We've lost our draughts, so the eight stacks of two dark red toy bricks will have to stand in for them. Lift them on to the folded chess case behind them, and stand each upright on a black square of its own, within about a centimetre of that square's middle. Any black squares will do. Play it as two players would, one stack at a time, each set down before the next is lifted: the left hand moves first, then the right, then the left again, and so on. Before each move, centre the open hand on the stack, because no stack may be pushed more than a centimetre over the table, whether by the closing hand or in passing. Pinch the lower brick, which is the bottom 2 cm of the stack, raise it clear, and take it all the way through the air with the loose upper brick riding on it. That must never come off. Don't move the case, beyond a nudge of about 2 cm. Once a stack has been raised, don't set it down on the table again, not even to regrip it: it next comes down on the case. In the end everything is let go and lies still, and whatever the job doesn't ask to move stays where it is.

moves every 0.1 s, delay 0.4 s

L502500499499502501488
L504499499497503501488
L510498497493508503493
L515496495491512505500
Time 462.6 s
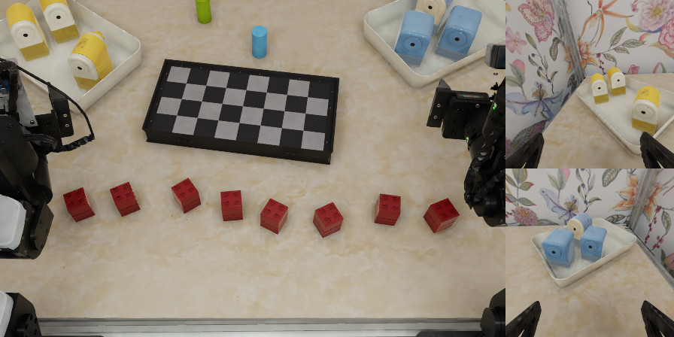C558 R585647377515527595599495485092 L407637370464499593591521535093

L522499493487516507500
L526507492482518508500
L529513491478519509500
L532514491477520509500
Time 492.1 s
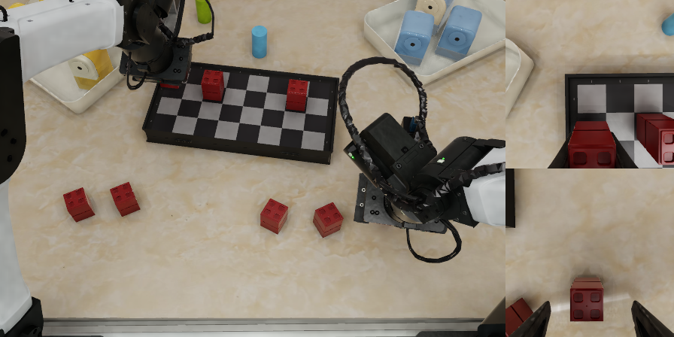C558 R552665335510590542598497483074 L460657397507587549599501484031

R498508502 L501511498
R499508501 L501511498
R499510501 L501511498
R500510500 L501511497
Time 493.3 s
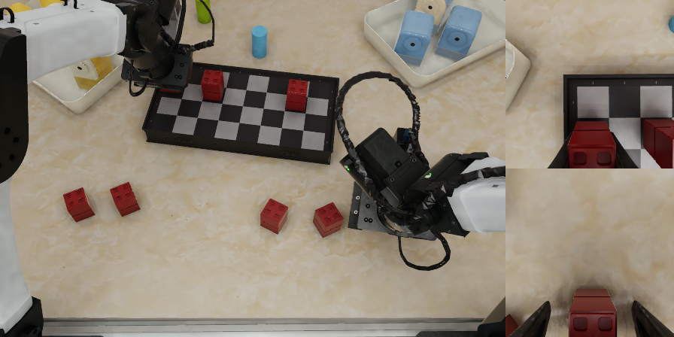C558 R551671337509589544598499483074 L460660398507586550599501484031

hold
hold
hold
R500500500500500500460 L500500499500500500526
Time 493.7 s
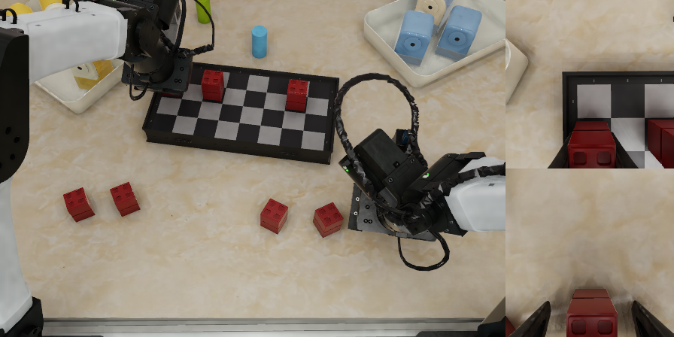C558 R551672336509590543598498483074 L459662397507586550599501484031

R500500500500500500460 L500500499500500500525
R500500500500500500471 L500500500500500500516
R500500500500500500491
R500500500500500500495
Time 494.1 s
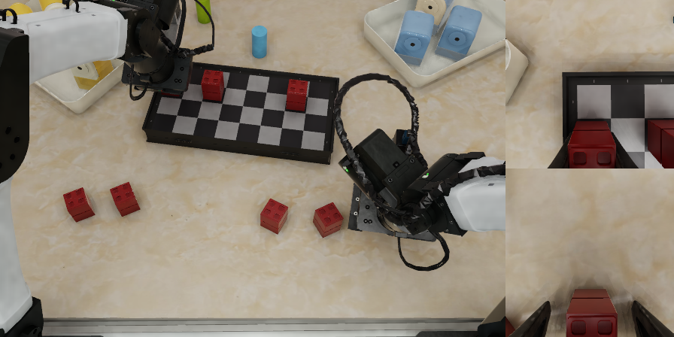C558 R551672336510590543598498483064 L459662397507586550599501484036

hold
hold
R500493500500500500506 L500493497
R500487500 L499487494
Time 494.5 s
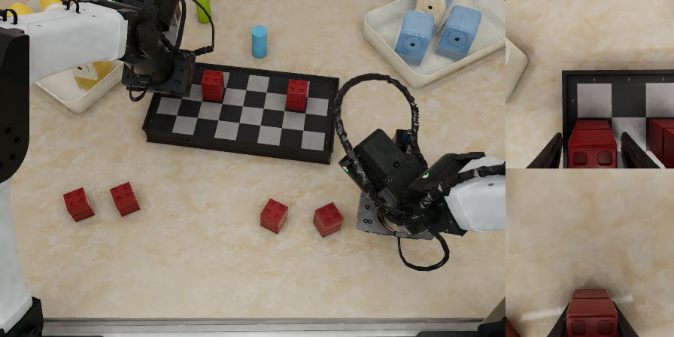C558 R551672336510590543598498483031 L459662397507587550599502484056

R500469500 L498473485
R498451502 L496458477
R492436506 L491447465501504499500
R491433505 L488443457501508499500
R486449506497500498500 L485462455500513500500
R483464508496500496500 L484481458498517501500
R478477509495499495500 L483496463497518501500
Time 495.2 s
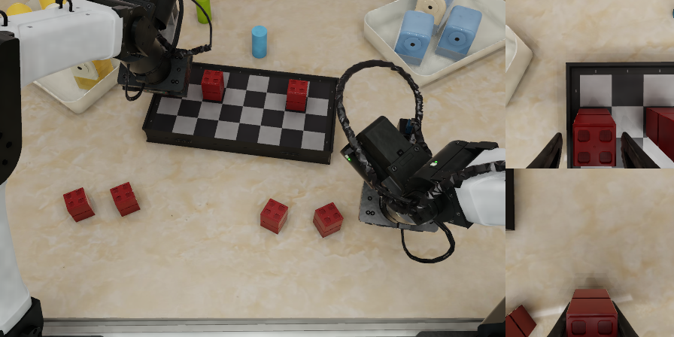C558 R550663338508589544598499482031 L458657394506587549599502484056

R474484513496499496500 L483501467497519501500
R471484518498499498500 L485498469499520500500
R469485521 L488495471501521499500
R467488523 L488495472502521498500
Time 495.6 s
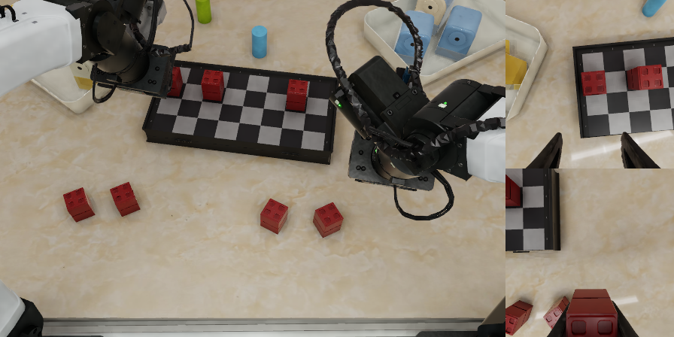C558 R544646343507589545598501482031 L455646383511586551597503474056

R466491523 L489497473502521498500
R466493524 L489498474502521498500
R467495525 L490499474502522498500
R467497526 L490499473502522498500
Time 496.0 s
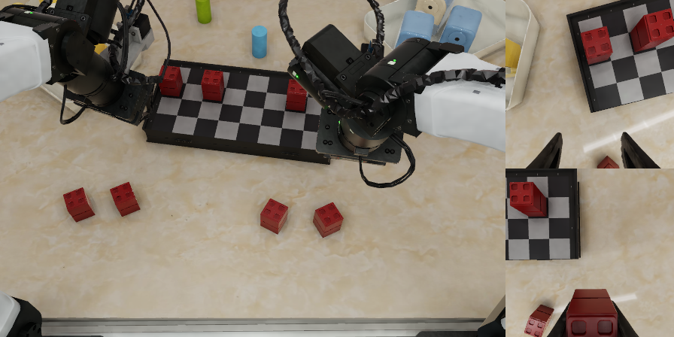C558 R532643351508590542598499482031 L448648374518587545590503457056

R467498526 L490500472502522498500
R468501526 L491501471502522497500
R469504526 L491502471501523497500
R471505526 L491502470501523497500
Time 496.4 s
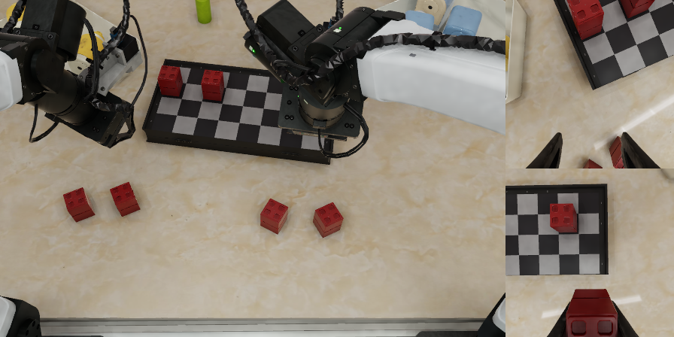C558 R522643359508590542598499482031 L444650368524587542583503445056

R473509527 L491503469501523497500
R476511527 L492503468501522497500
R481512525 L494502470501521497500
R487509519500498497500 L498500475501518497500
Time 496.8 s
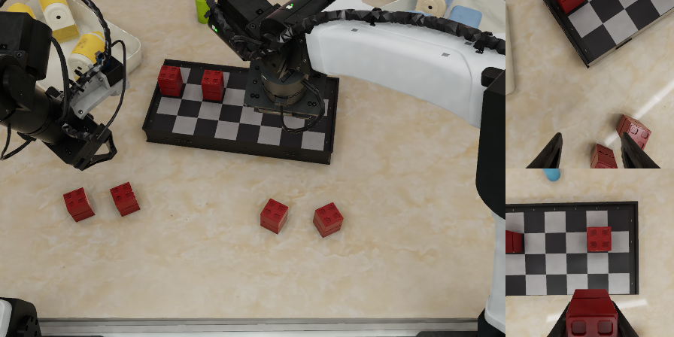C558 R512645369508590542598500482031 L439652361531587538573503431056

R492508516500498497500 L500499478501516496500
R496507514500498498500 L501499480501514496500
R498507514 L501498481501512496500
R499506513 L502498482501510496500
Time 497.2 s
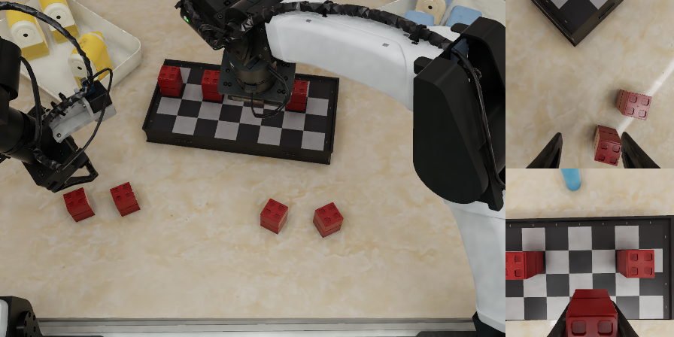C558 R502650379508590543598500482031 L434655353537588531559504419056

R498505513 L503497484501508495500
R497503511 L504496485500507495500
R498503510 L504496486500507495500
R498503510 L504496486500506495500
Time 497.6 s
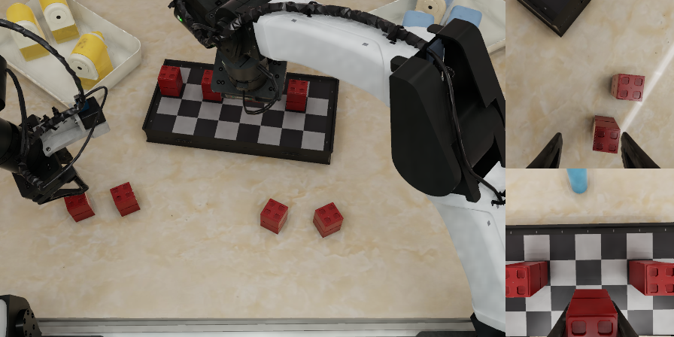C558 R501653382509590542598499482031 L432657350539588528550505414056

R498504511 L504497485500506495500
R498503510 L505496487500505495500
R498501507 L506495489500504495500
R498499505 L507494491500503495500
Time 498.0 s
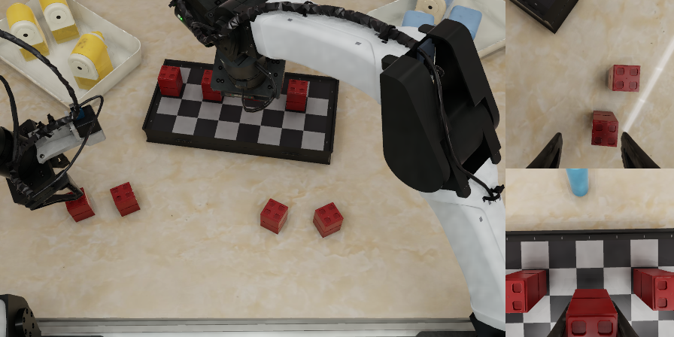C558 R501655384509590542598498482031 L431657348541587527546506411056

R497498505 L508494491499502495500
R497498504 L508494492499501495500
R498499504 L508494492499501495500
R498499503 L506495493500501496500
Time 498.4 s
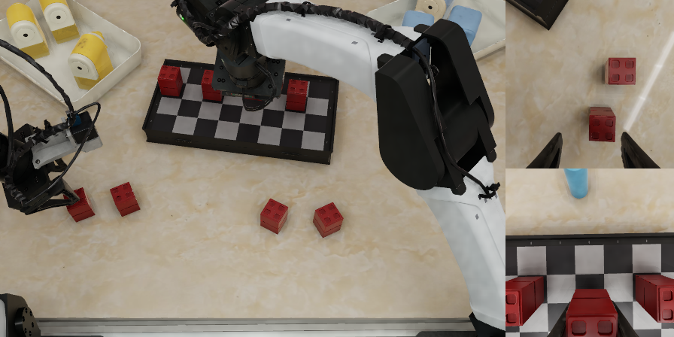C558 R501656385509590542598498482031 L431658347541587526544506410056

R499500502 L504497495499501497500
L502499497
L501500499
hold
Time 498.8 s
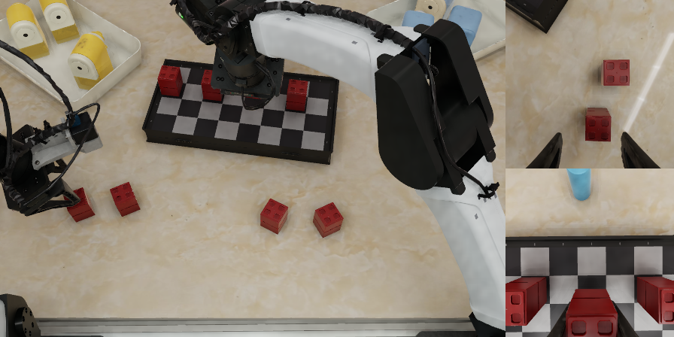C558 R500655386509590543599498483031 L432656346544586526543505410056

hold
hold
hold
hold
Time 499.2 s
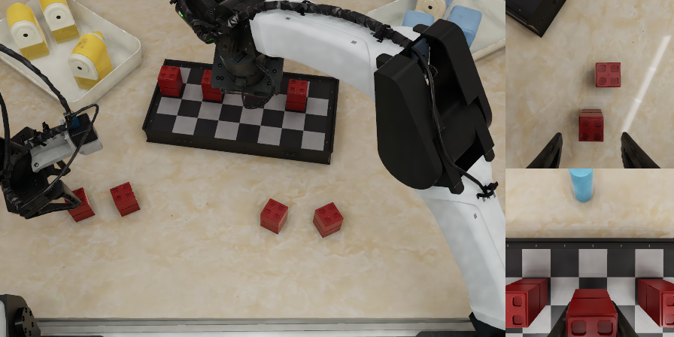C558 R500655387509590543599498484031 L433656345546586524542503409056

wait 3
L499499502
R501502500 L499504501501500500524
R502503501 L498508501501501500524
R502507501 L498519500501501500513
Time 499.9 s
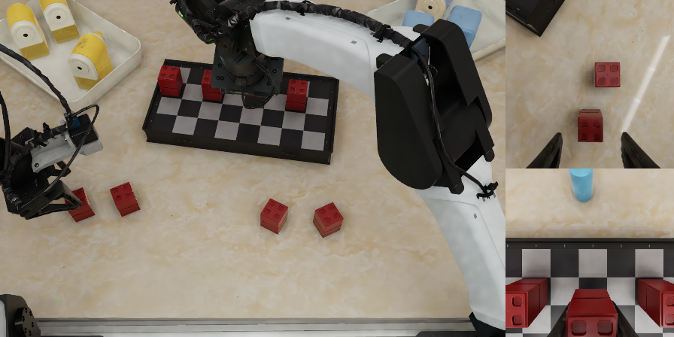C558 R500655387509590543599498484031 L433657345546586524542502409056

R502511501 L499526498
R502513500 L500528497
R503515498 L500524499
R502515497 L500519502
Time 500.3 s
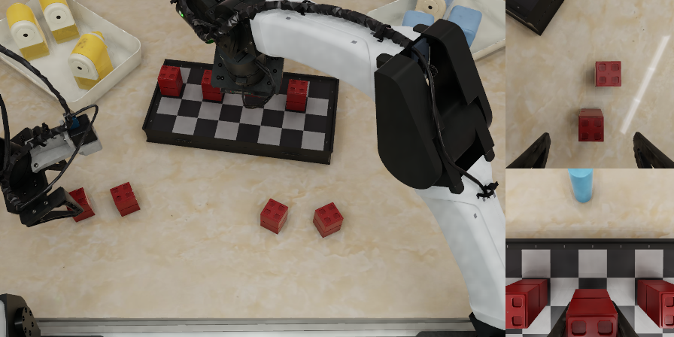C558 R500655387508590543599499483031 L432658345546586524542503409080

R502513497 L501516502
R502512497 L501514501
R502512497 L501513500
R502511497 L501510499
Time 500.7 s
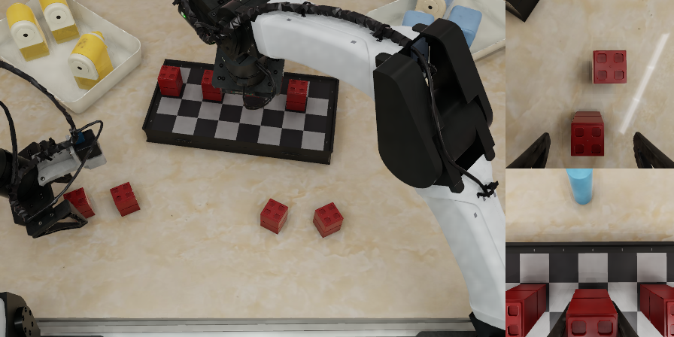C558 R500657388508590544599499483031 L432665344546586523542501409080

R502511497 L501510498
R502511497 L501511497
R503510496 L502511496
R503510496 L502509496
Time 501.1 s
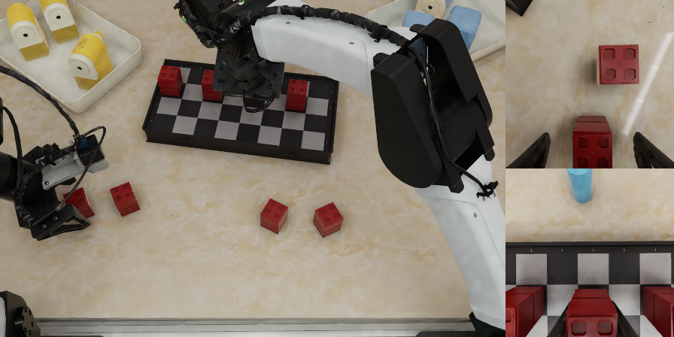C558 R500658388508590544599500483031 L432668345546586524542503409080

R503509496 L502505497
R503508496 L502504497
R503508496 L502504496
R502506496 L502504496
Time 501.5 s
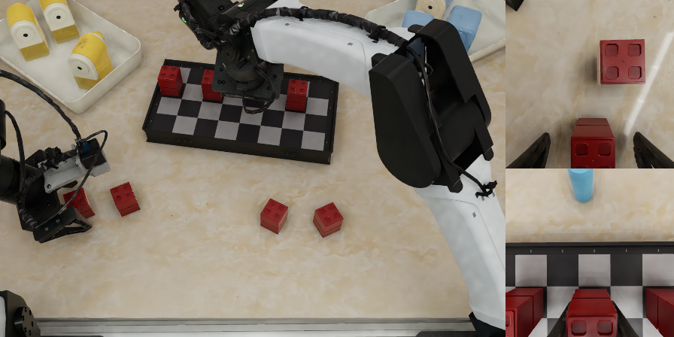C558 R500659388508590544599500483031 L432670345546586524542503409080

R501503498 L502503496
L501502498
hold
hold
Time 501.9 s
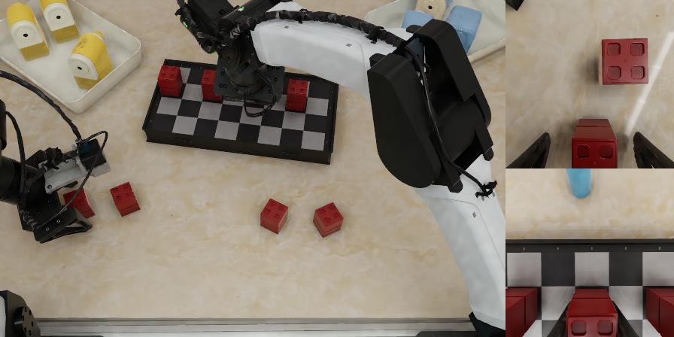C558 R501661387509590543599498484031 L432671345546586524542503409080

hold
hold
R500499500500500500526 L500500499500500500460
R500499500500500500526 L500500499500500500460
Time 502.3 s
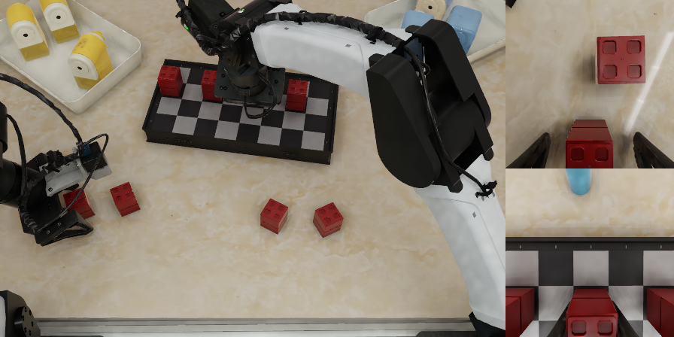C558 R501662387509590543599498484031 L432671344546586524542503409080

R500499500500500500515 L500500499500500500465
L500500500500500500486
L500499500500500500492
L500499501500500501495
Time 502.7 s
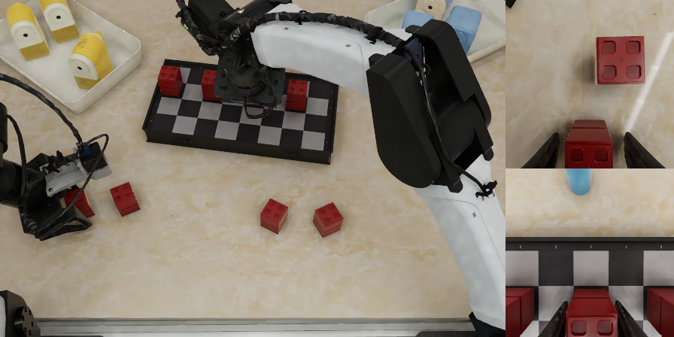C558 R501662387509590543599498484048 L432671344546585524542503409051

hold
hold
R500495497 L500493501500500500506
R499491495 L499486501
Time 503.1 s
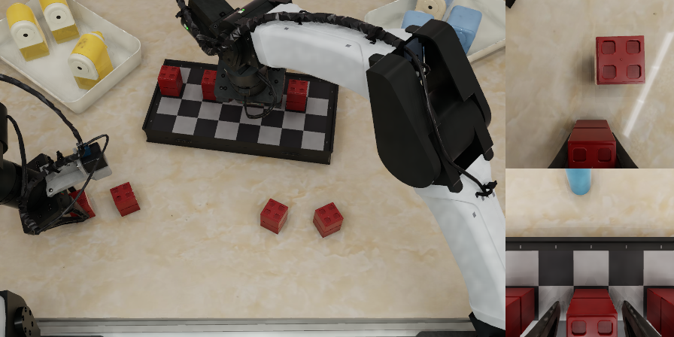C558 R501662387509590543599498484056 L432672344546585524542503409031

R498480488 L499469501
R497468482 L500452503
R497454476 L507443507501496501500
R494441472503500502500 L515442506499491500500
R498441465504496503500 L526459508495485499500
R505449461504493503500 L530473511494479499500
R510465469503494502500 L521488510494480499500
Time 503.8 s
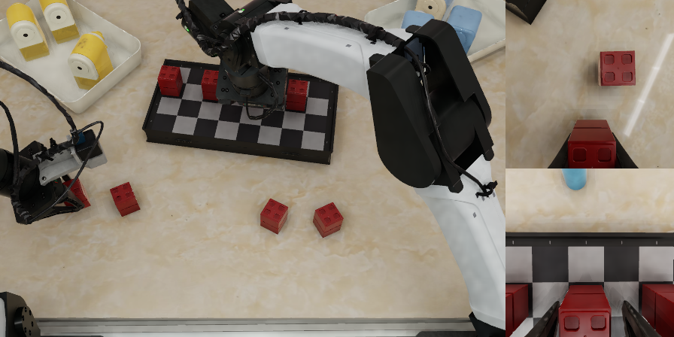C558 R502661384511591540599495484056 L432660347545585528542507410031

R513481470503491502500 L518491516496476500500
R513491469503488502500 L520489525499474501500
R510494471502488502500 L517488527502478502500
R505489473504486504500 L520490531503476501500
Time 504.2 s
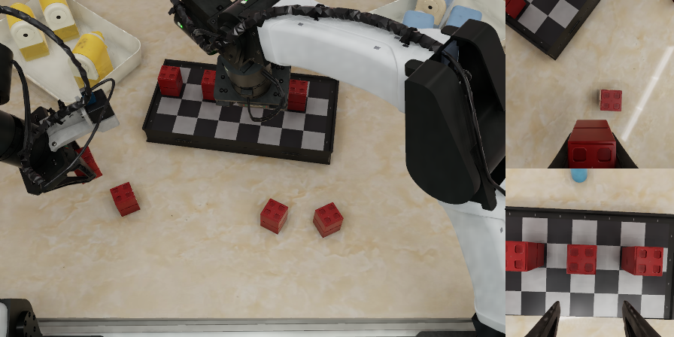C558 R503649375508591541599496488056 L441650349545585529549504413031

R503488475505485506500 L521493534503474501500
R504491477504487505500 L517493531503477501500
R505493475504486505500 L521492534504476501500
R505495475505484506500 L522492537505474501500
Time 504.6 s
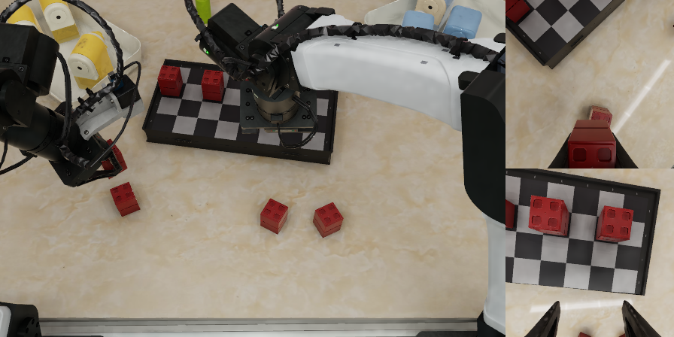C558 R511650364507591540600494498056 L448649352539586532565499424031

R505496477504486505500 L519492534506477501500
R505496476504485505500 L523494534506477500500
R504497476504485506500 L524495536506474500500
R504498477504487505500 L521494534506478500500
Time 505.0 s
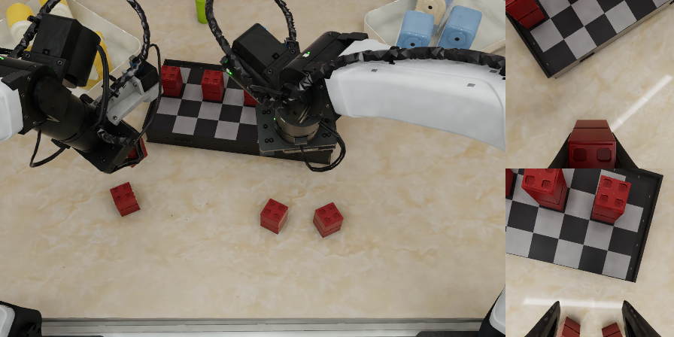C558 R517652355501592540599494511056 L455650358531588536578499438031

R505498476503487504500 L524496534506478500500
R502497480504487505500 L521496532507478500500
R504500478503487504500 L521497533507478500500
R501497485503490504500 L516496526507483500500
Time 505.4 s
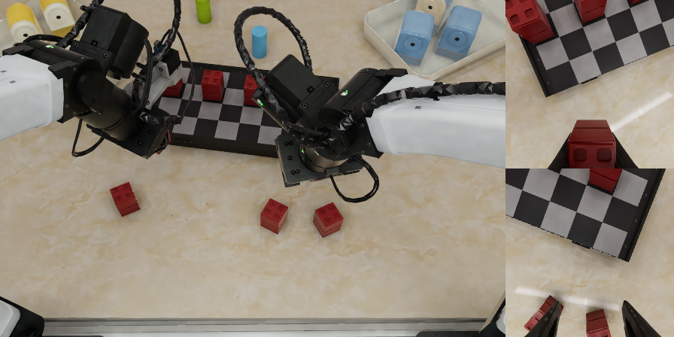C558 R523655346496592539597494523056 L463652364523589540588499452031

R497496488503492505500 L511496524506485500500
R496495490503493505500 L510496522506487500500
R498496489503493504500 L511497522506488501500
R498496491503494504500 L511497519506490501500
